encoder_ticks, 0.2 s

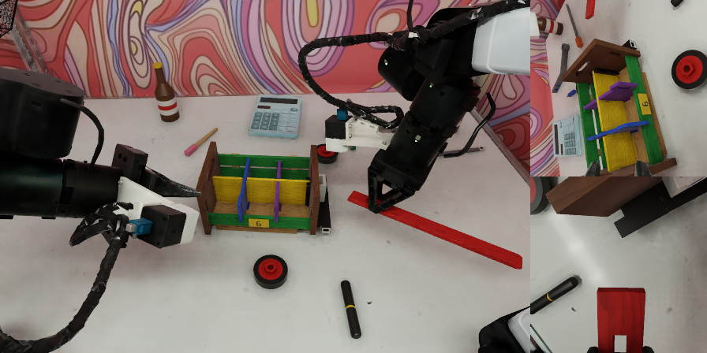R joints 18 82 65 -70 -15 -38, 222 -189 123, -3 26 -97, 82 -54 -17, 24. L joints -47 47 37 -25 12 77, 169 72 183, 39 -73 -56, -58 28 -76, 22. Camera -127 -34 495, 74 2 -68, 0 -100 -3
2250,2976,2790,1247,1881,1619,24,1516,2578,2467,1764,2184,2919,22

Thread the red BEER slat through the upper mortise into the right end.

2320,3054,2911,1131,1799,1740,0,1516,2578,2467,1764,2184,2919,22
